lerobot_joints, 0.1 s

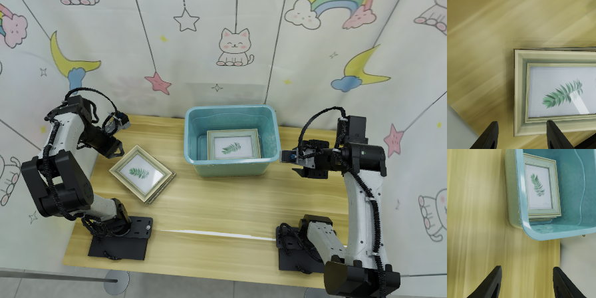R joints -4 54 64 -78 -31 -94, 184 -233 243, 34 50 -79, 92 0 40, 52. L joints 21 83 59 -64 15 54, 242 358 112, 12 -22 -97, -55 -83 12, 47. Camera -162 -40 955, 46 3 -89, 7 -100 1
{"right_j1.pos": -3.6, "right_j2.pos": 54.4, "right_j3.pos": 63.9, "right_j4.pos": -78.0, "right_j5.pos": -31.4, "right_j6.pos": -94.1, "right_grip.pos": 56, "left_j1.pos": 21.1, "left_j2.pos": 83.0, "left_j3.pos": 58.8, "left_j4.pos": -63.9, "left_j5.pos": 14.6, "left_j6.pos": 53.9, "left_grip.pos": 49}

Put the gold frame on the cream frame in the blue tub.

{"right_j1.pos": -3.6, "right_j2.pos": 54.4, "right_j3.pos": 63.9, "right_j4.pos": -78.0, "right_j5.pos": -31.4, "right_j6.pos": -94.1, "right_grip.pos": 55, "left_j1.pos": 22.4, "left_j2.pos": 83.6, "left_j3.pos": 57.8, "left_j4.pos": -64.2, "left_j5.pos": 15.9, "left_j6.pos": 56.8, "left_grip.pos": 51}
